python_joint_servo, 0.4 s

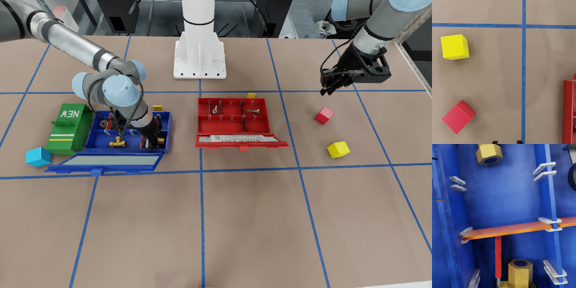R joints 35 -59 87 -74 115 165, 474 -173 24, 1 10 -100, -99 16 1, 37. L joints -52 -89 -127 -88 -123 -49, 386 448 218, 0 0 -100, -1 -100 0, 24. Camera 803 7 704, -41 7 -91, 5 100 5
right.servo_j([0.618, -1.023, 1.515, -1.289, 2.005, 2.884])
right.gripper.move(0.037)
left.servo_j([-0.901, -1.545, -2.220, -1.538, -2.150, -0.847])
left.gripper.move(0.024)

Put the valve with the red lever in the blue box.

right.servo_j([0.616, -1.022, 1.518, -1.291, 2.003, 2.892])
right.gripper.move(0.052)
